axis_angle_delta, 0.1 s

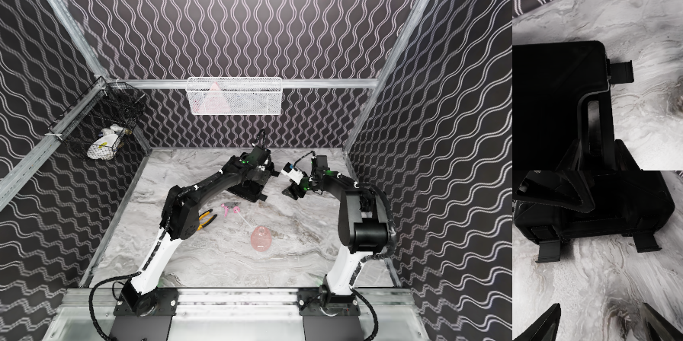R 430 -208 80, 37 60 -71, 85 -53 -1, 74. L 483 -87 94, 51 -29 -81, -50 -87 -1, 33. Camera -56 -62 799, 63 0 -78, 0 -100 0

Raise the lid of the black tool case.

right position: -0.1 -0.8 0.6; rotation: 0.91 -0.29 0.29 1.6; gripper: 7.5
left position: -0.1 -0.6 0.0; rotation: -0.01 -0.15 0.99 3.0; gripper: 3.2
